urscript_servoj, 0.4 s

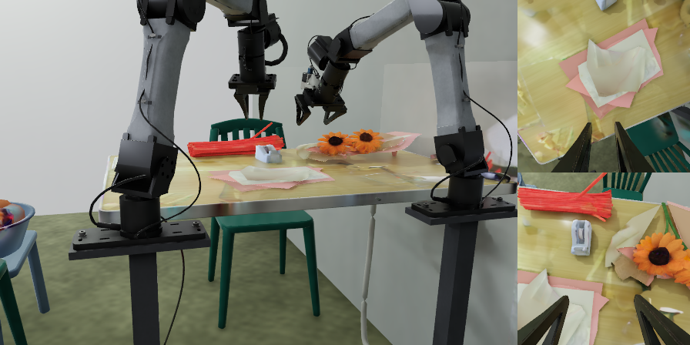R joints 17 105 81 -31 5 7, 460 -179 133, 58 10 -81, 15 -99 -1, 87. L joints -44 106 99 -66 -5 -18, 310 35 167, 27 -13 -95, -42 -91 1, 32. Camera -709 325 262, 94 -28 -22, -28 -96 1
servoj([0.3025, 1.8313, 1.4212, -0.5350, 0.0828, 0.1285]) # right
rq_move(14) # right
servoj([-0.7604, 1.8576, 1.7309, -1.1557, -0.0901, -0.3137]) # left
rq_move(168) # left

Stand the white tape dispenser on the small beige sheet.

servoj([0.3664, 2.0421, 1.6375, -0.5184, 0.1550, 0.2066]) # right
rq_move(10) # right
servoj([-0.6210, 1.6704, 1.6027, -1.1839, -0.0558, -0.1444]) # left
rq_move(166) # left
